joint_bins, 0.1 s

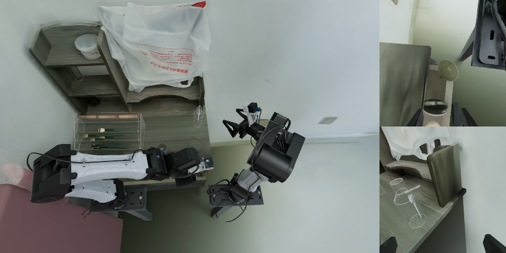R joints -35 88 24 15 -75 -37, 301 -239 103, 69 69 -19, 67 -72 -18, 93. L joints -77 73 39 -26 -2 8, 77 -63 75, 16 -47 -87, -99 -14 -10, 41. Camera -148 -31 858, 48 -3 -88, -4 -100 1

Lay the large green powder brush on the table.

128 128 127 130 129 129 254 128 130 127 131 128 128 110
